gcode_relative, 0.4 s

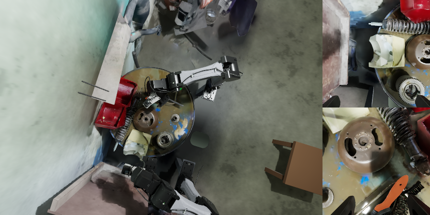R 319 -84 143, 26 48 -83, 85 -52 -3, 66. L 276 247 303, 45 0 -89, -2 -100 0, 92. Camera 253 -5 1177, 2 -5 -100, -96 -30 0

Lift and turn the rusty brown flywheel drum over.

T1 G91 G1 X10.7 Y53.4 Z-49.1 A2.8 B-2.1 C10.9 S65.4
